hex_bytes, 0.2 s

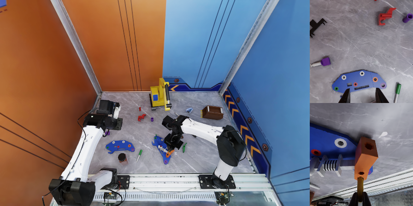R 92 796 290, -23 93 -30, 80 0 -60, 7. L -223 656 395, 7 88 47, 99 0 -14, 34. Camera 874, 0 76 65, 100 0 0

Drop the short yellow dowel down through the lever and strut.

80E80680A7F780080AFFF800800800800800800A51
